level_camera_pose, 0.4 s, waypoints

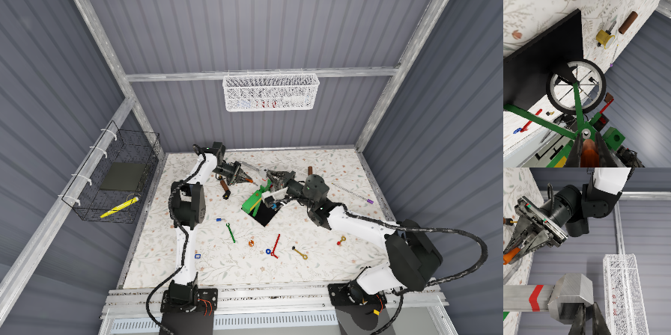R 61 622 483, -76 0 65, -1 -100 -1, 8. L -19 755 552, 86 50 -8, 46 -71 54, 12. Camera 898, -1 77 64, 100 1 0
R515656371424500565499400499008 L495689388586550492546429554012

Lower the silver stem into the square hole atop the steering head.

R516657371424499565500400499022 L496689388586550492546429554000
